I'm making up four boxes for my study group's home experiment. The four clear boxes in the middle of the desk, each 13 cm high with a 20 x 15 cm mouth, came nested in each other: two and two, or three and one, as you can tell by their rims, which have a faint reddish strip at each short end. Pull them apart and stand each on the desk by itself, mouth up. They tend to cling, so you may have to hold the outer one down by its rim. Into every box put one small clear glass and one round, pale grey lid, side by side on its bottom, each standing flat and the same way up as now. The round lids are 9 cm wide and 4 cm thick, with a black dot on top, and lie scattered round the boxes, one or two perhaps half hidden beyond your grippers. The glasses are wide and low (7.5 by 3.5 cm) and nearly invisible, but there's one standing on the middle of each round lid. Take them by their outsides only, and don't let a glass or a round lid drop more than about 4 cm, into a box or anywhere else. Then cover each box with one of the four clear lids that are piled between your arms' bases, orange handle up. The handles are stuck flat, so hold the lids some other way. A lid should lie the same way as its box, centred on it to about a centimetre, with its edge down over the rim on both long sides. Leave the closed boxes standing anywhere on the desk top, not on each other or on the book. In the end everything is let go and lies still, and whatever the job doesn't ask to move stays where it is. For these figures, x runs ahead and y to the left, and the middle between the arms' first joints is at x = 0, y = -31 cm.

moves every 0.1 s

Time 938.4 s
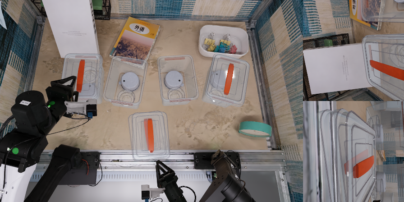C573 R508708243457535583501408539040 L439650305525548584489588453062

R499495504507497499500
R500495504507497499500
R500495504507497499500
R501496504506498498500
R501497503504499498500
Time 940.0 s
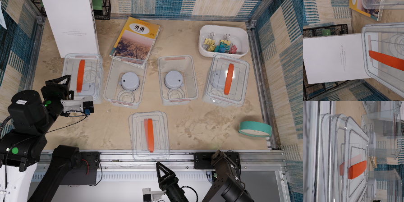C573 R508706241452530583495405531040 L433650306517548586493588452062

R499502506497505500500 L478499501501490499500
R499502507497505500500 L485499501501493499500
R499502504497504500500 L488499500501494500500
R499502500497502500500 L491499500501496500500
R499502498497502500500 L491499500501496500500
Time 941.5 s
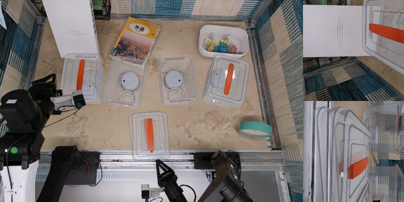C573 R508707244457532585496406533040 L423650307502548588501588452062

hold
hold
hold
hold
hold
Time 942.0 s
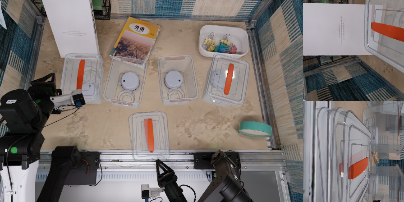C573 R508707244457532585496406533040 L423649307501547588501588453062

L500502500
R500503502 L500502500
R500506505 L500502500
R502509508 L500502500
R504510512 L500502500
R503508511 L500502499
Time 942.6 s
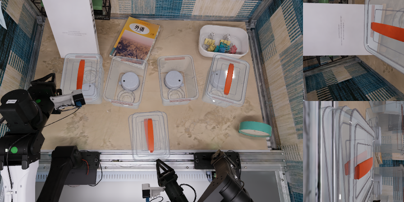C573 R508710244456533584497406535040 L423650307501547588501588453062

R501504511
R499501511
R500500511502499499500
R500499512503498499500
R500499512504498499500
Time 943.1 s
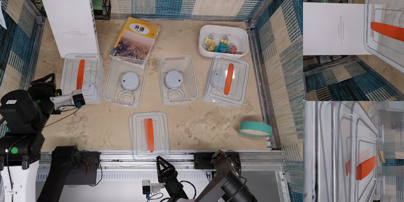C573 R509711247457534583498407537040 L422650307501547588502588453062

R499499512504499499500
R498498509504499499500
R499498507504499499500
R500498506504498499500
R501498506504499499500
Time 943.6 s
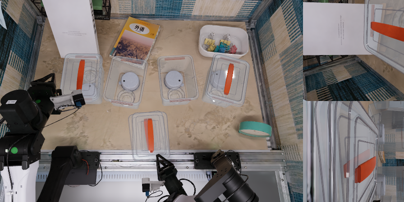C573 R509711249457535583497407537040 L422650307501547588502588453062

R501498506504499499500
R500497505504499499500
R501498505504499499500
R500498503503499500500
R500499502
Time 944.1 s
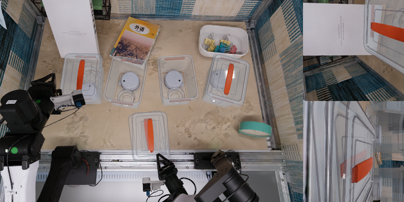C573 R509710250456532584496406534040 L423650307501547588502588453062

hold
hold
hold
R501501500500500499460
R501501500500500499460
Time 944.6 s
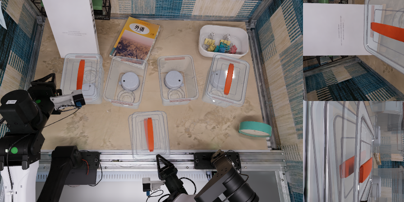C573 R508710250455531584497406533015 L423650307501547588501588453062

R501501500500500499483
R502503500499501499487
R502504500498501498487
R502504500498501498488
R503493500
R503482499499501497490
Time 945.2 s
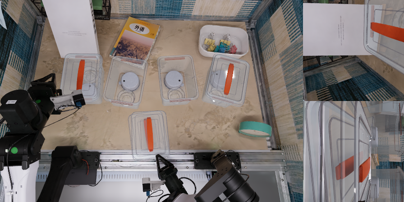C573 R508708250455530584497406533013 L423650307501547588501588453062

R503472499499501497490
R502466499
R502462499
R502460499
R501455495504499499490
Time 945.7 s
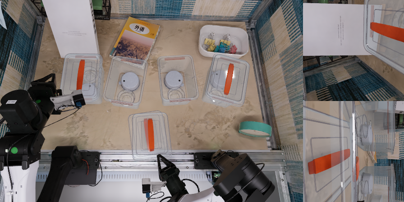C573 R509697250457534584496407536011 L423650307501547588501588453062

R500450492505498499490
R495441481506495499490
R491433475508493500490
R483429482511493501490
R478430493514493501490
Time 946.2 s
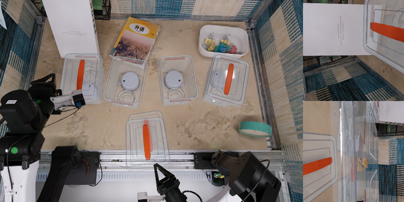C573 R504678241453533582495407535010 L423650307501547588501588453062

R475439512517496501490
R472446523518497502490
R475456527517498502490
R476463522514497504490
R479471517512497505490
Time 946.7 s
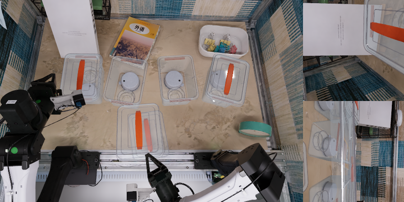C573 R497665251455525586494403525010 L423650307501547588501588453062

R481477514511498505490
R482480514510500505490
R482480513509501506490
R484481515508502507490
R485480517507504508490
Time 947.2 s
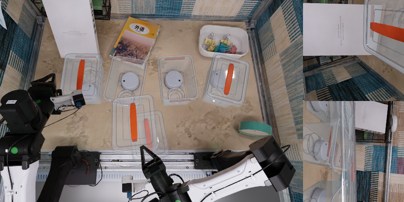C573 R493665257454521586489402518010 L423650307501547588501588453062

R485480519507505509490
R485480520506505509490
R486482524506506509490
R486481526505507510490
R483481530504507511490
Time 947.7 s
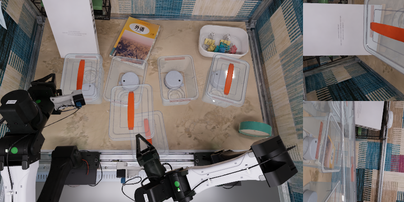C573 R489666268459515590489401512010 L423650307501547588501588453062

R481483533503507511490
R478487536504506510490
R476490537504505509490
R478489533504504509490
R478488533504504510490
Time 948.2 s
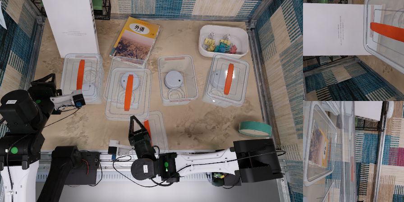C573 R484667284469510595490401508010 L423650307501547588501588453062

R479487533504504511490
R479486531504504511490
R480482526504503512490
R483482520503502513490
R485486514503501513490
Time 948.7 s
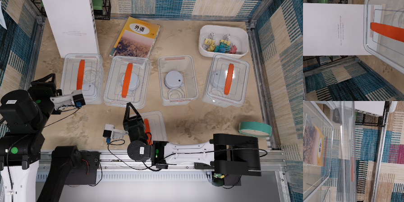C573 R480670297475507597489401504010 L423650307501547588501588453062

R488489511502500512490
R489491509502500511490
R490489508502500511490
R491488508502501511490
R491488507501501511490
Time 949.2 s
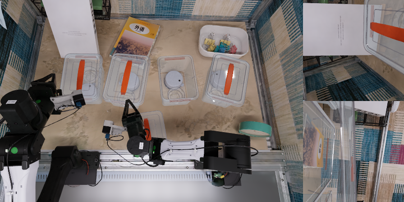C573 R479673300476506597489401504010 L423650307501547588501588453062

R491488507501501511490
R491488507501500511490
R491488505501500511490
R492487503502500511490
R492485501502500511490
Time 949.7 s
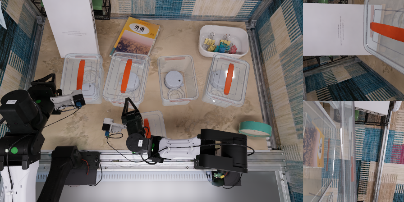C573 R479674302477506597489401504010 L423650307501547588501588453062

R492484500501500511490
R493484500501500511490
R493484500501500511490
R495486500501500510490
R497491500501500507490
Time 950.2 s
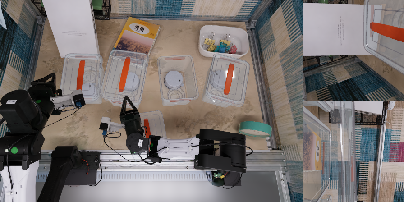C573 R477671303477503597496400502010 L423650307501547588501588453062

R498495500500500504490
R499497500
hold
hold
hold
hold
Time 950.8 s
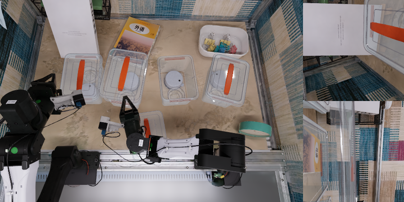C573 R477670303477502597499400502010 L423650307501547588501588453062

R500506499
R500512499500499501490
R500518499
R501522499499499500490
R503519499
